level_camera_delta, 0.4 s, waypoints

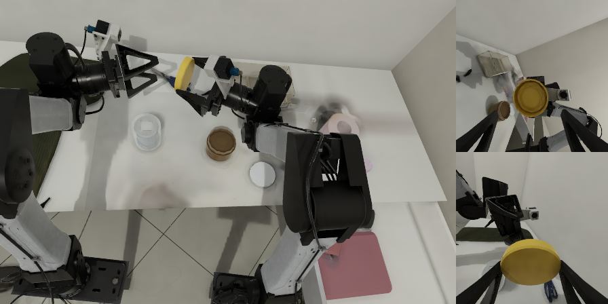R 1 483 423, -94 0 34, 33 -26 91, 81. L -80 478 424, 94 -1 33, 11 -94 -33, 93. Camera 699, 16 88 45, 98 -18 0

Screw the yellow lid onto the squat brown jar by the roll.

R504544552499521461460 L469520525538496524501
